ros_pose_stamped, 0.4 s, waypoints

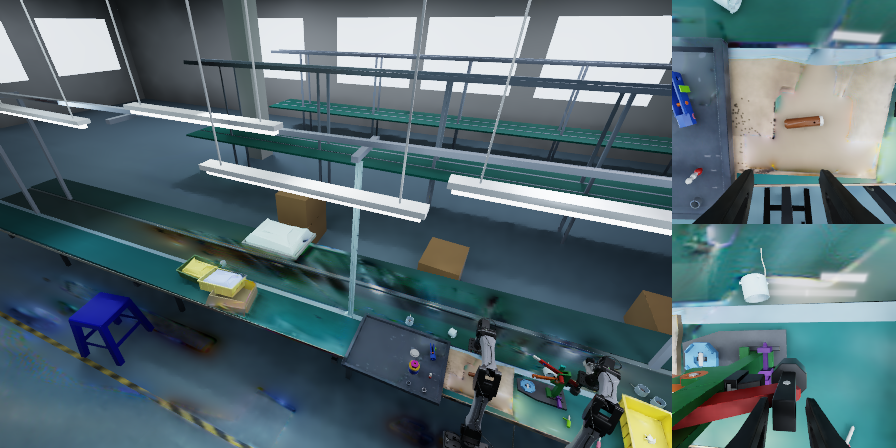R 401 -341 181, 39 4 -92, -10 -99 -9, 31. L 406 176 216, 28 -4 -96, -9 -100 2, 53. Camera -861 589 1754, 80 25 -54, 30 -95 0
right_pose: {position: {x: 0.4011, y: -0.3413, z: 0.1815}, orientation: {x: -0.978, y: 0.060, z: -0.196, w: 0.035}}
right_gripper: {position: 0.0309}
left_pose: {position: {x: 0.4064, y: 0.1761, z: 0.2158}, orientation: {x: 0.989, y: -0.045, z: 0.143, w: 0.014}}
left_gripper: {position: 0.0532}

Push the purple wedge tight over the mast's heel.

right_pose: {position: {x: 0.3851, y: -0.3409, z: 0.2212}, orientation: {x: -0.968, y: 0.053, z: -0.246, w: 0.018}}
right_gripper: {position: 0.0321}
left_pose: {position: {x: 0.4065, y: 0.1761, z: 0.2161}, orientation: {x: 0.989, y: -0.045, z: 0.143, w: 0.014}}
left_gripper: {position: 0.0535}
